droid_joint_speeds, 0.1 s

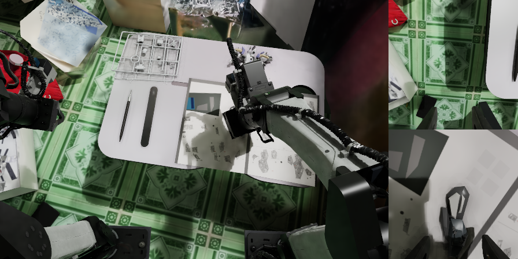R joints 20 95 55 -36 -1 -4, 311 -106 32, 23 10 -97, 40 -92 0, 56. L joints 29 87 68 -59 9 36, 279 350 119, 25 -3 -97, -12 -99 0, 37. Camera 57 -1 716, 32 2 -95, 3 -100 -1

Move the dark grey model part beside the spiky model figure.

[0.00, 0.08, -0.05, 0.14, 0.00, 0.00, 0.39, 0.00, 0.00, 0.00, 0.00, 0.00, 0.00, 0.59]
